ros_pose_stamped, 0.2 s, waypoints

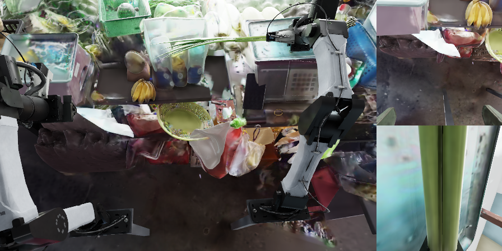R 563 -410 176, 73 -6 -68, 69 0 73, 19. L 268 358 220, 48 2 -88, 1 -100 -1, 92. Camera -83 10 751, 47 -3 -88, -7 -100 -1
right_pose: {position: {x: 0.5626, y: -0.4099, z: 0.1762}, orientation: {x: 0.656, y: 0.642, z: 0.262, w: 0.298}}
right_gripper: {position: 0.0186}
left_pose: {position: {x: 0.2680, y: 0.3579, z: 0.2199}, orientation: {x: -0.969, y: -0.002, z: -0.245, w: 0.008}}
left_gripper: {position: 0.0922}

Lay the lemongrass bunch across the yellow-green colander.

right_pose: {position: {x: 0.5615, y: -0.4088, z: 0.1795}, orientation: {x: 0.655, y: 0.642, z: 0.263, w: 0.298}}
right_gripper: {position: 0.0000}
left_pose: {position: {x: 0.2680, y: 0.3579, z: 0.2200}, orientation: {x: -0.969, y: -0.002, z: -0.246, w: 0.008}}
